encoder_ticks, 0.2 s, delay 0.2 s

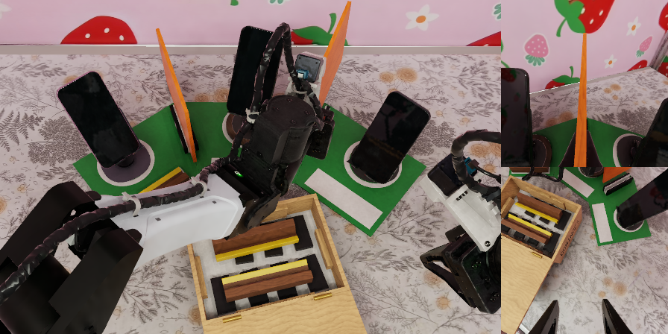R joints 12 58 58 -59 -15 -23, 233 -211 216, 43 36 -82, 63 -78 -1, 44. L joints -44 129 88 26 -19 -6, 499 -84 160, 89 -38 -25, -39 -92 1, 6. Camera 6 7 759, 53 0 -85, 0 -100 0
2188,2713,2710,1382,1877,1789,44,1553,3518,3047,2340,1827,1981,6

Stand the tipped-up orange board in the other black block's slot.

2188,2713,2710,1382,1877,1789,44,1545,3547,3056,2317,1804,1953,0
